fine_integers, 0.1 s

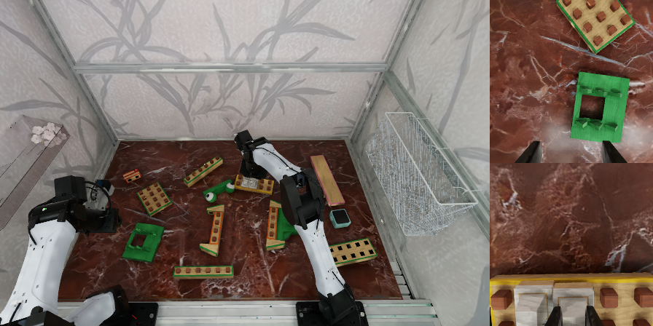R 493 -96 54, 30 -7 -95, -22 -97 0, 19. L 229 355 172, 42 1 -91, 0 -100 -1, 47. Camera -130 -57 876, 64 0 -77, 0 -100 -1
49260,-9633,5363,30536,-3462,4742,1939,22933,35479,17197,-30616,60,-6678,4671

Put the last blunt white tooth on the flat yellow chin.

48256,-9960,3693,30484,-3368,3880,1666,22947,35474,17194,-30610,54,-6667,4680
